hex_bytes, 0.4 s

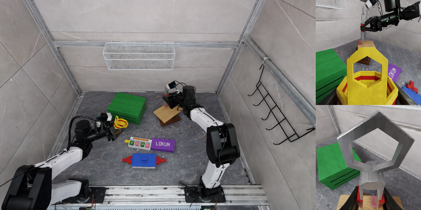R 62 658 631, -64 35 68, 74 2 68, 31. L -193 678 435, 85 12 51, 52 -11 -84, 67. Camera 877, 1 76 65, 100 -1 0

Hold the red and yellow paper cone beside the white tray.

78581983D7E47FB7F2AFF800800800800800800628
